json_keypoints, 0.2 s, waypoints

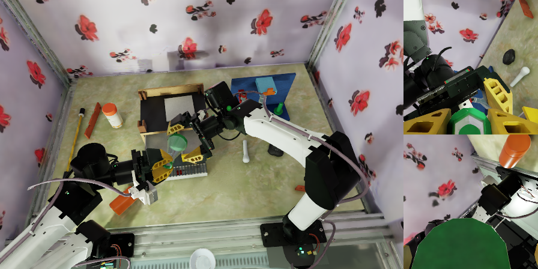R 228 35 225, -29 89 -34, -48 -44 -75, 90. L 155 60 261, 22 -96 -16, -38 7 -92, 27. Camera -117 -19 841, 52 -2 -85, -7 -100 -2
{"right": {"points": [262.7, -72.1, 266.4, 254.9, 59.6, 266.5, 201.8, 10.7, 183.7]}, "left": {"points": [128.7, 175.9, 280.4, 146.0, 61.9, 239.8, 163.5, 58.8, 282.9]}}

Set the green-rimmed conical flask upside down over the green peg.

{"right": {"points": [265.0, -70.3, 270.7, 260.5, 61.7, 272.1, 209.6, 14.7, 186.1]}, "left": {"points": [128.8, 176.0, 280.1, 151.0, 61.0, 252.0, 158.5, 59.7, 270.5]}}
